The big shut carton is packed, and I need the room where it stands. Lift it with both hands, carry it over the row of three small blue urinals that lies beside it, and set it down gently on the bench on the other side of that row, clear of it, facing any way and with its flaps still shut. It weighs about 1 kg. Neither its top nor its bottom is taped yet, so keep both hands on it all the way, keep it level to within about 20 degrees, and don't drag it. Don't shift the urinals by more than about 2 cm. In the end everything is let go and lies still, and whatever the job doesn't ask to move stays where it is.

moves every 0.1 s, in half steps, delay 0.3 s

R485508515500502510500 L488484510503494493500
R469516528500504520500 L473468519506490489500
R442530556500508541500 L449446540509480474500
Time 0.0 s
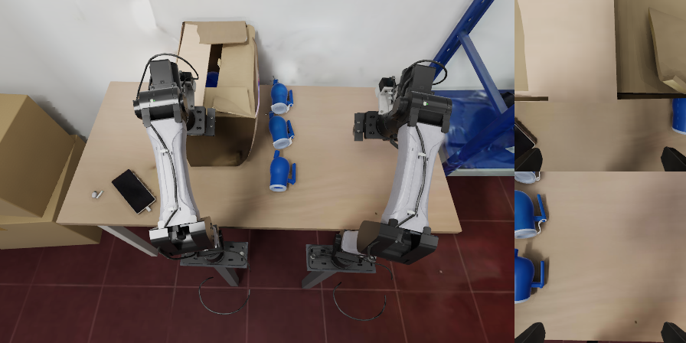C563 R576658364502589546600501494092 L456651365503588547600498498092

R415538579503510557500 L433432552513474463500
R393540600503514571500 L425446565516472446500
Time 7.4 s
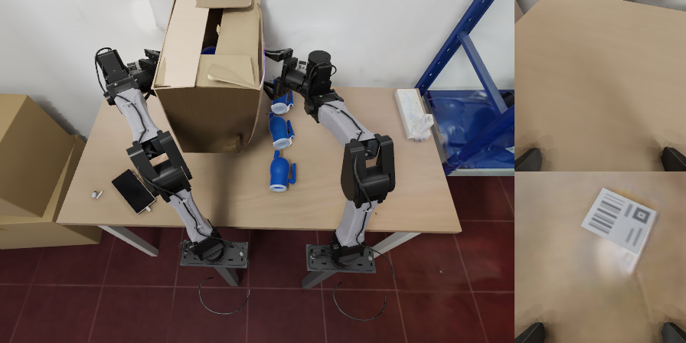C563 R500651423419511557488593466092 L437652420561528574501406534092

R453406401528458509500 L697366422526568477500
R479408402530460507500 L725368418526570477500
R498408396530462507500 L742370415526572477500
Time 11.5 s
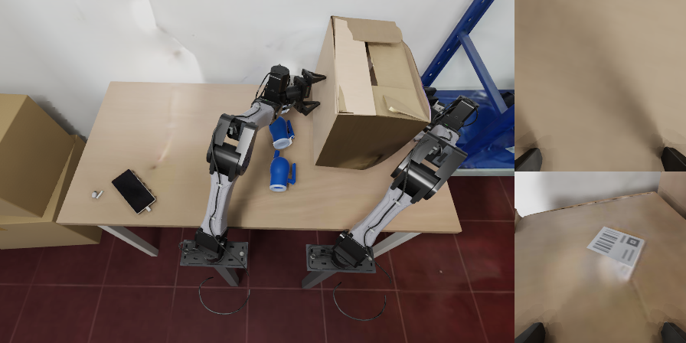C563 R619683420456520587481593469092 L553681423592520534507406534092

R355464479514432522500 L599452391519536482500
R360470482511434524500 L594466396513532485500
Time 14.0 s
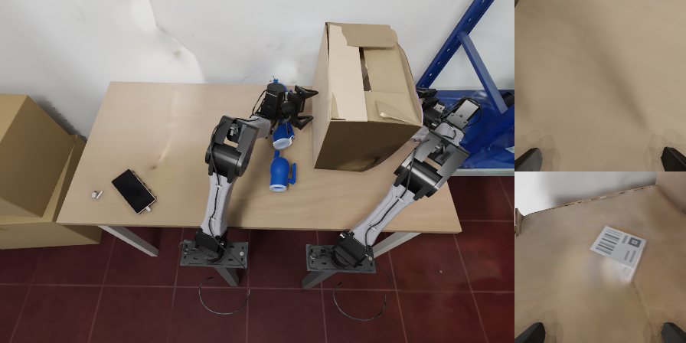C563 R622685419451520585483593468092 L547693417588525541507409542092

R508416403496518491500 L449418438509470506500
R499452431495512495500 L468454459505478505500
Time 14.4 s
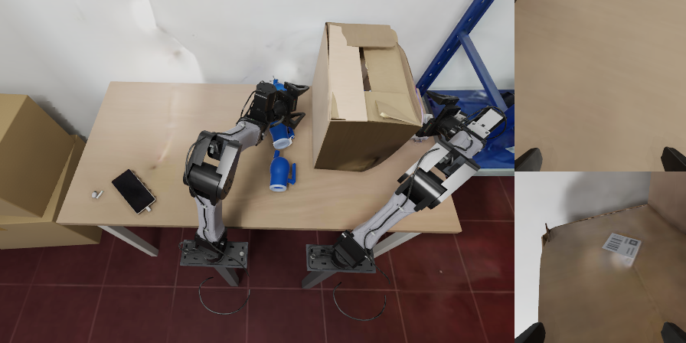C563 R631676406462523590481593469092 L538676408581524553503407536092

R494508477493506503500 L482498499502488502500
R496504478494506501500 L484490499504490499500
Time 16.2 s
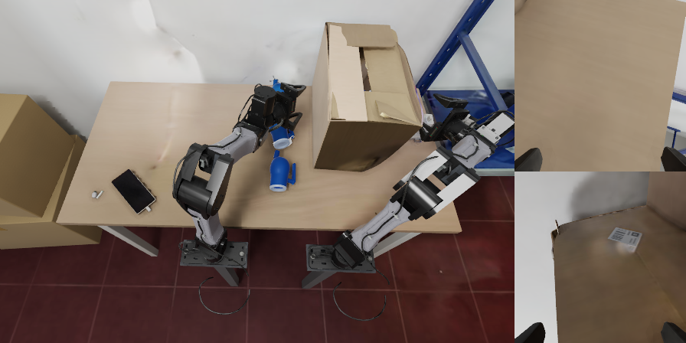C563 R631672399467525591481593467092 L534672404576524561502406534092

hold
hold
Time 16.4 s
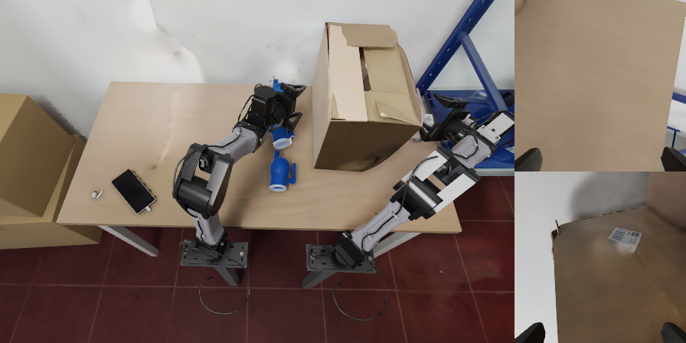C563 R631672399467525591481593467092 L534672404576524561502406534092

hold
hold
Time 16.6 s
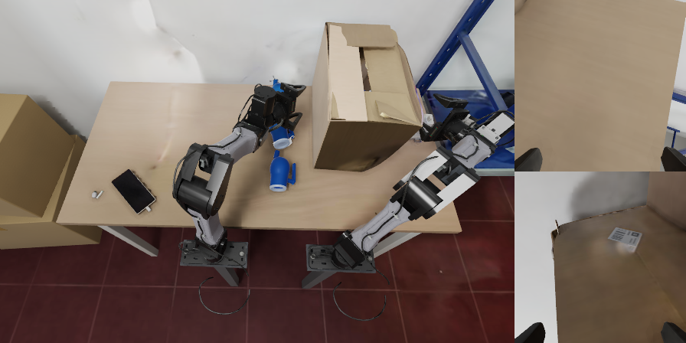C563 R631672399467525591481593467092 L534672404576524561502406534092

hold
hold
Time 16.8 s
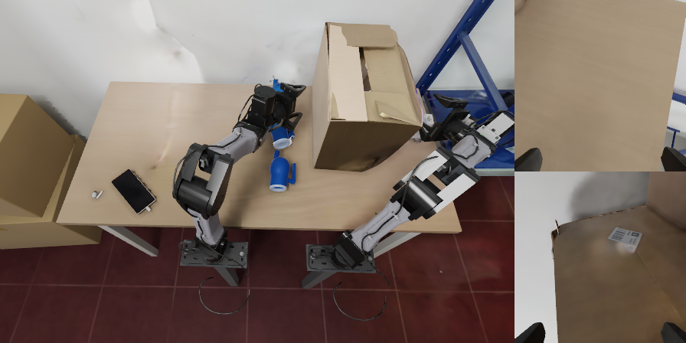C563 R631672399467525591481593467092 L534672404576524561502406534092

hold
hold
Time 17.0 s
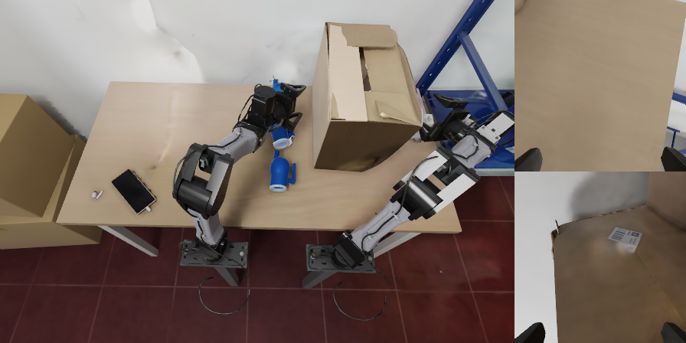C563 R631672399467525591481593467092 L534672404576524561502406534092

done
